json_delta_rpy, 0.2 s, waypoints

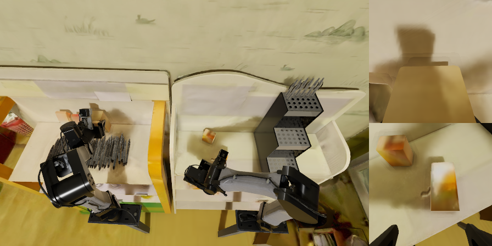R 202 -109 80, 67 -22 -71, -39 -92 -8, 85. L 381 455 126, 92 -2 -39, 0 -100 3, 60. Camera -106 34 910, 54 0 -84, 5 -100 2

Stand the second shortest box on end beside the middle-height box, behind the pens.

{"right": {"position": {"x": -4.5, "y": -14.7, "z": 0.0}, "rotation": {"roll": -3.9, "pitch": 1.0, "yaw": -0.5}, "grip": 0.91}, "left": {"rotation": {"roll": 0.1, "pitch": 0.0, "yaw": -0.1}, "grip": 0.22}}
